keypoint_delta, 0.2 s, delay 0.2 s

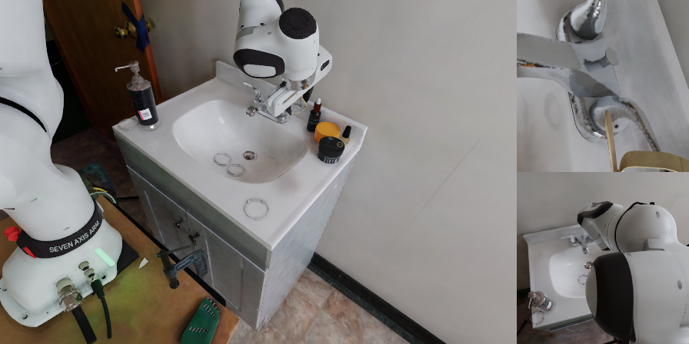R 145 445 718, 19 84 51, 73 -47 50, 56. Camera 534, 5 72 69, 100 -6 0

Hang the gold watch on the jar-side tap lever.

R518511499493490519480490517
